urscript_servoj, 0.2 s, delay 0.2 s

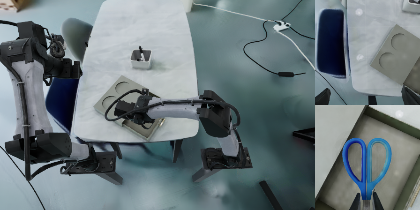R joints 72 119 93 -56 30 77, 211 72 80, 51 -3 -86, -11 -99 -4, 14. L joints 12 78 99 -85 7 12, 279 351 307, 46 -2 -89, -2 -100 1, 92. Camera -175 28 853, 49 -3 -87, -3 -100 1
servoj([1.2590, 2.0743, 1.6191, -0.9710, 0.5249, 1.3444]) # right
rq_move(215) # right
servoj([0.2085, 1.3665, 1.7332, -1.4788, 0.1239, 0.2084]) # left
rq_move(0) # left

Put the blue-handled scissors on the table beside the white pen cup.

servoj([1.1255, 2.0064, 1.5165, -0.8349, 0.4855, 1.1204]) # right
rq_move(255) # right
